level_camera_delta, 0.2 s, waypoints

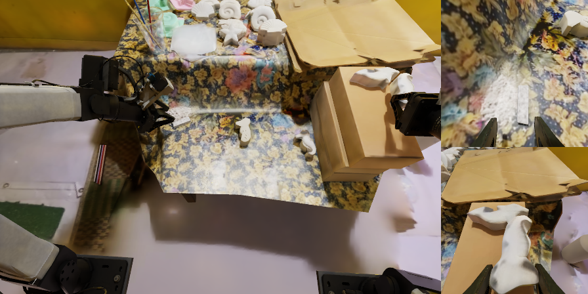R 356 348 269, 6 53 84, 100 -1 -6, 44. L -162 499 352, 66 68 33, 46 -2 -89, 40. Camera 551, -2 90 44, 100 3 0

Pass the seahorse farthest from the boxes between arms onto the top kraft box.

R498522497494499502494 L510491495505508494499
